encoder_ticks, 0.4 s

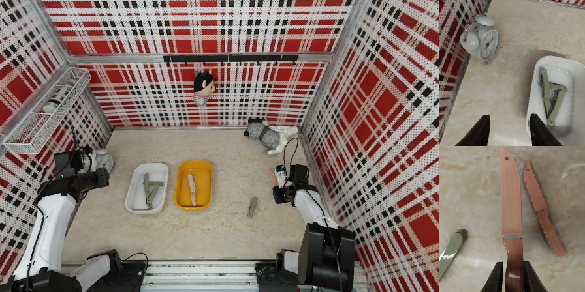R joints -11 74 40 -30 -8 -18, 289 -332 79, 44 8 -89, 18 -98 0, 21. L joints 15 62 59 -47 2 2, 288 379 225, 61 13 -78, 21 -98 0, 42. Camera -120 -73 902, 64 0 -77, 0 -100 0
1925,2893,2502,1710,1956,1842,21,2222,2753,2716,1511,2068,2074,42

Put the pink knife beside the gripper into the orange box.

2117,2885,2556,1643,2072,2044,8,2222,2753,2716,1511,2068,2074,43
